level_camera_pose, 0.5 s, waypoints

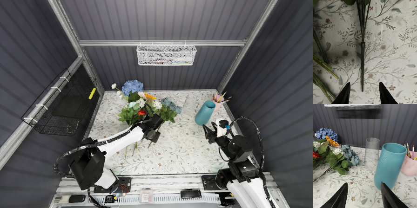R 298 578 313, -29 18 94, 96 1 29, 55. L -23 707 305, 14 95 28, 89 1 -46, 46. Camera 790, 0 78 63, 100 0 0
R574645328471518594596501529055 L494677326514595528589501454046

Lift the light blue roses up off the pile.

R574645328471518594596500529054 L495690331516595529588500452045
